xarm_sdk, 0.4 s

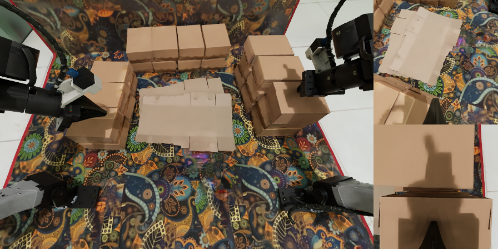R 296 -339 212, 46 3 -89, 5 -100 -1, 0. L 189 229 243, 22 -65 -73, -94 -34 2, 0. Camera -33 1 617, 45 1 -89, 1 -100 -1
right.set_servo_cartesian([296.3, -339.2, 212.1, -179.7, -27.7, 2.7])
right.set_gripper_position(0)
left.set_servo_cartesian([189.0, 228.9, 243.5, 178.4, -43.3, -69.1])
left.set_gripper_position(0)

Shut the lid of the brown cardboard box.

right.set_servo_cartesian([295.4, -340.0, 207.7, -179.8, -27.4, 2.8])
left.set_servo_cartesian([188.8, 228.9, 243.3, 178.3, -43.2, -69.2])
